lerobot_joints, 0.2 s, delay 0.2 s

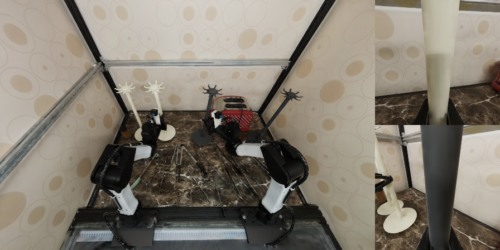R joints 23 109 54 56 -19 -1, 468 -55 217, 75 66 1, 66 -75 0, 18. L joints -11 104 47 59 0 0, 502 212 222, 98 -18 3, -18 -98 0, 19. Camera -54 65 795, 64 -2 -77, -1 -100 1
{"right_j1.pos": 22.5, "right_j2.pos": 109.2, "right_j3.pos": 53.7, "right_j4.pos": 56.1, "right_j5.pos": -19.1, "right_j6.pos": -0.7, "right_grip.pos": 20, "left_j1.pos": -10.5, "left_j2.pos": 104.0, "left_j3.pos": 47.2, "left_j4.pos": 59.0, "left_j5.pos": -0.3, "left_j6.pos": 0.4, "left_grip.pos": 21}

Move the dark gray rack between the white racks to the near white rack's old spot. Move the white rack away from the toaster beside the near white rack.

{"right_j1.pos": 22.3, "right_j2.pos": 111.0, "right_j3.pos": 51.5, "right_j4.pos": 57.6, "right_j5.pos": -18.8, "right_j6.pos": -0.7, "right_grip.pos": 0, "left_j1.pos": -10.2, "left_j2.pos": 106.3, "left_j3.pos": 45.3, "left_j4.pos": 60.3, "left_j5.pos": -0.9, "left_j6.pos": 0.4, "left_grip.pos": 0}
